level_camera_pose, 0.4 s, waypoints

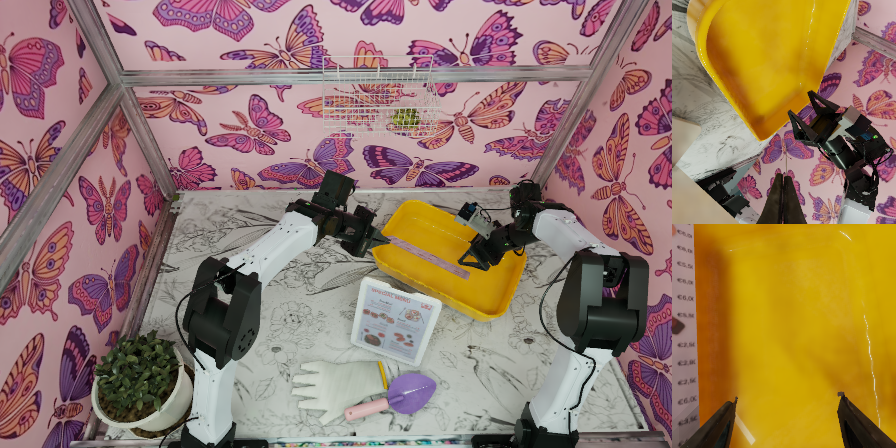R 332 812 551, -47 85 25, 61 10 78, 69. L 112 718 521, 81 58 13, 39 -68 62, 0. Camera 911, 0 79 62, 100 0 0
R583703388453585525561510578069 L528679380581558513539432562000

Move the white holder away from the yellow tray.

R586690388445569547568504573070 L520662378582556513538430560000
